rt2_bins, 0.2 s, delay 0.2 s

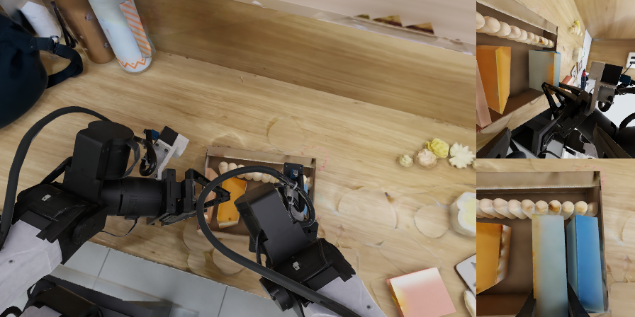R 263 -35 73, 49 8 -87, 16 -99 -1, 23. L 241 83 149, 32 -81 -49, 15 -46 87, 80. Camera 110 -4 704, 36 11 -93, 29 -96 0

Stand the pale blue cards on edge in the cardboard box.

0 128 128 125 126 128 128 255 128 128 128 128 128 128 32
